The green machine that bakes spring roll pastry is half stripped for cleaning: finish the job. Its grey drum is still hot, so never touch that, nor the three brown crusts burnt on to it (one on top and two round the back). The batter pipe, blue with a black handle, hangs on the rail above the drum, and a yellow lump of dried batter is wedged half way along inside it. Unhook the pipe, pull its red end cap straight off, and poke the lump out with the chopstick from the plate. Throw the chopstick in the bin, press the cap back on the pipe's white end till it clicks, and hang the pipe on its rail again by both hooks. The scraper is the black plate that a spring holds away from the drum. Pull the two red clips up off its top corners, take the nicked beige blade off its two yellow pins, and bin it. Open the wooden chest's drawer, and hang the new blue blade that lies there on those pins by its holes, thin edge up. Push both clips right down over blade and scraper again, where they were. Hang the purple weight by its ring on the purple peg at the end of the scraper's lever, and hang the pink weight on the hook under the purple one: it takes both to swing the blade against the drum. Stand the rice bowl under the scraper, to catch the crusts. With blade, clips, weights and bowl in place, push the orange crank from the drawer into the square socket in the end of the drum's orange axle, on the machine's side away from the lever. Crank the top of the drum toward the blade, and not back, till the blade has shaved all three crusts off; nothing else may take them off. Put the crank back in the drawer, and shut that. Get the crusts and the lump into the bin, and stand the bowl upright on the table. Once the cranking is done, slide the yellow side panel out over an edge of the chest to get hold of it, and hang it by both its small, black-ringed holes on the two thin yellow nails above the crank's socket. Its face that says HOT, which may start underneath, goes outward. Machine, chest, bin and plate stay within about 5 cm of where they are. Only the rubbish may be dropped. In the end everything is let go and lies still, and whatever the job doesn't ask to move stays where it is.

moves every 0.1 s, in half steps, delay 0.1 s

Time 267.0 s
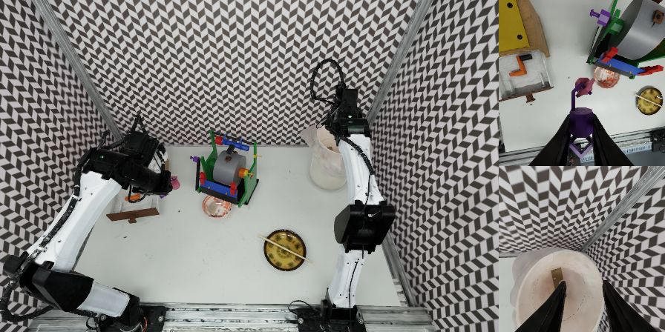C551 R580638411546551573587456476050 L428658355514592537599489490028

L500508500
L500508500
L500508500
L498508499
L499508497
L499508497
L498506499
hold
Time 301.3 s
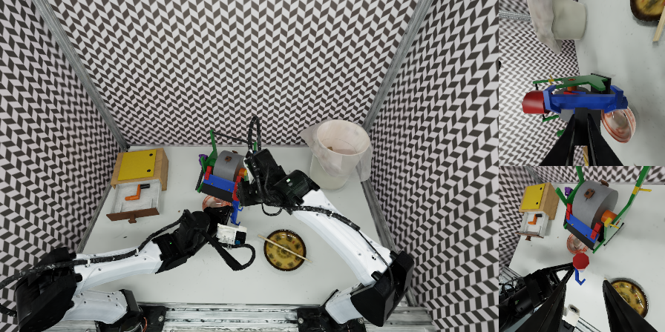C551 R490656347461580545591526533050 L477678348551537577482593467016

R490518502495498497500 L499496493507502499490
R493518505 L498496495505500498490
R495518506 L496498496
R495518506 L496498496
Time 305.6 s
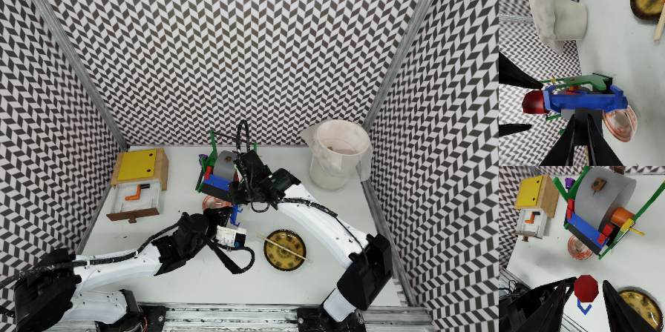C551 R483665352460581542590527533050 L477678347552535578482594470016

R497518501
R497512501
R498506499
hold
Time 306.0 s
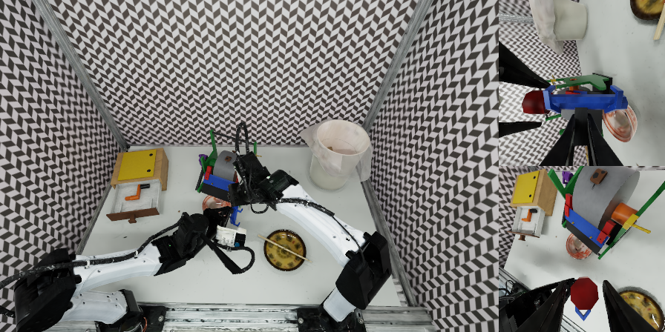C551 R482667352461582541590527533050 L477678347552535578482594470016

hold
hold
R500498500498500499460
R500496500498500499460
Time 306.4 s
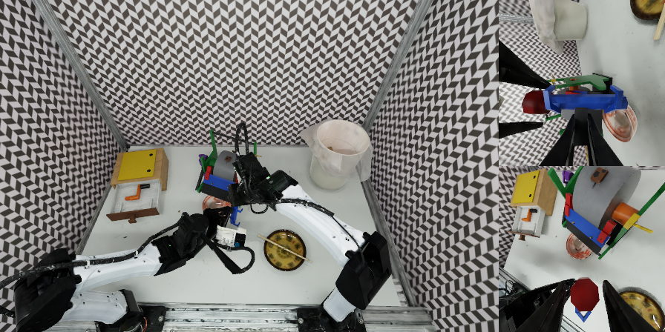C551 R482668352460582541590527533041 L477678347552535578482594470016

R500496500498500499467
R501496498498500499469
R501494498500500500469
R500494500500500500469
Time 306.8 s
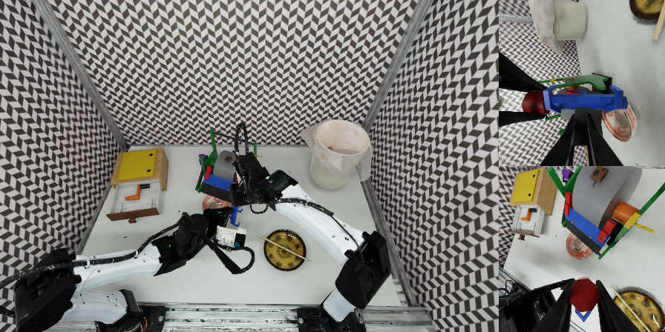C551 R482668352461583540590527533031 L477678347551535578482594470016

R500494500
R500496500
R499496502
R499496502
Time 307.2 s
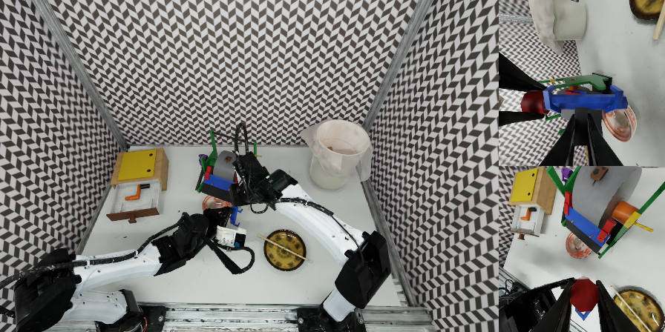C551 R482668352461583540591527533031 L477678347551535578482594470016

R499496502
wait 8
R500490504504500502490 L499508497499502502490
R500482509505502503490 L497518496497502505490
R498476513507502504490 L495528493494502508490
R499472515509502504490 L494538490492502512490
R501468516507502504490 L492544489490502515490
R504464515504500502490 L490546488490502515490
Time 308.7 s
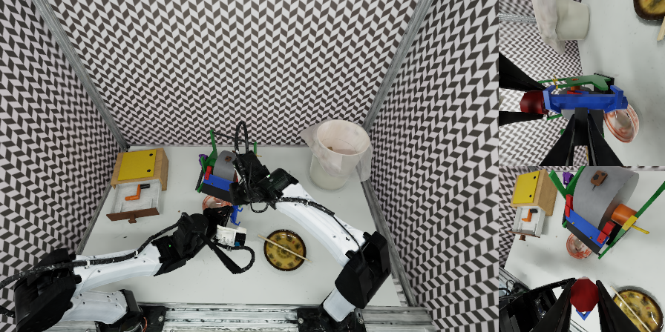C551 R482666352461583541591527533031 L477677347552534579483594471016

R507458517 L489544490490502515490
R508454515502498501490 L489546490490502515490
R507468508 L493538492491502513490
R512502499492498494490 L497520496496502507490
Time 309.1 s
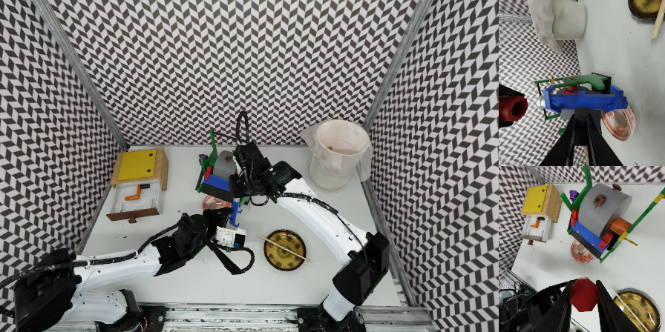C551 R482657355458580544590529534031 L476679347551536578481593469016

R515526496489498490490 L501510498
R513532496489498490490 L502504501499502502490
R513524497493500492490 L504498502500502500490
R512518499496500494490 L504494502501500498490
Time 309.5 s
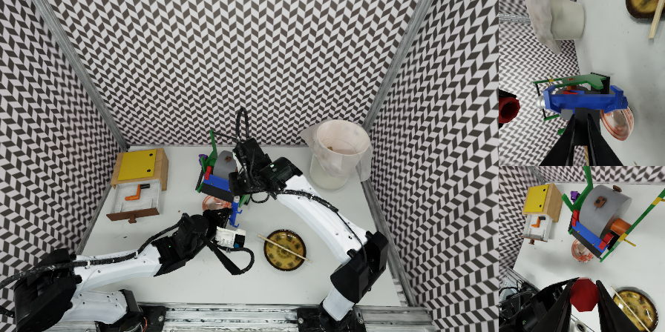C551 R482657354459581542590528534031 L476680346551536578481593469016

R511514501 L506488501504500497490
R509514500 L505488503
R507514499 L504488504
R504512500 L504490504
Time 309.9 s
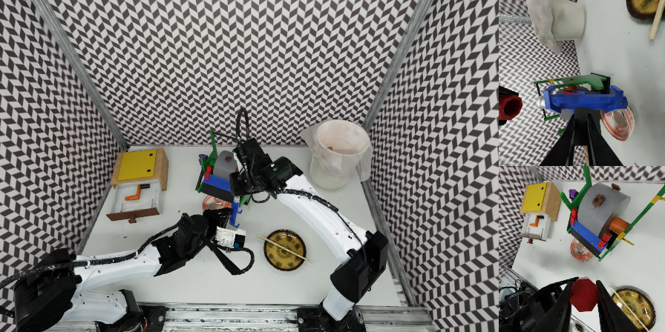C551 R483658354460582541590528534031 L476679346551536578481593469016

R503510499 L505492503
R503510499 L505492503
R501510498 L503492504
R501506498 L503492504
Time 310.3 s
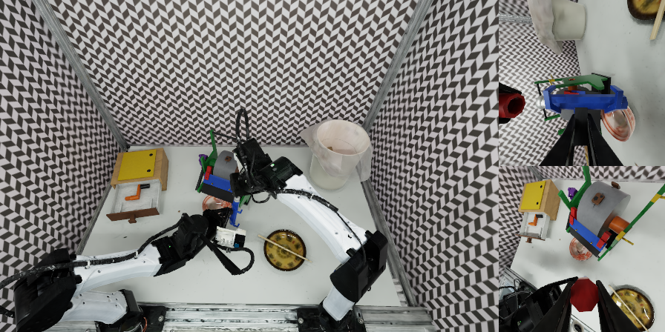C551 R483658354460582541590527534031 L476679347552536578481593470016

L504494502
L504494502
L504494502
L504496502
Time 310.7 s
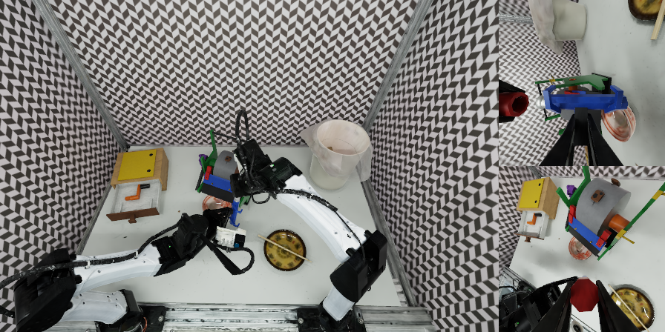C551 R483659354461583540590527533031 L477679347552535578482594470016

hold
hold
hold
hold
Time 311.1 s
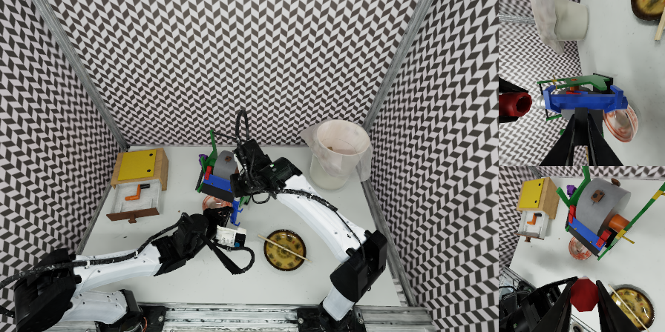C551 R483659354461583540590527533031 L477678347552534578482594471016

hold
hold
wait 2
R513474493 L486508497
R527448487 L471516495
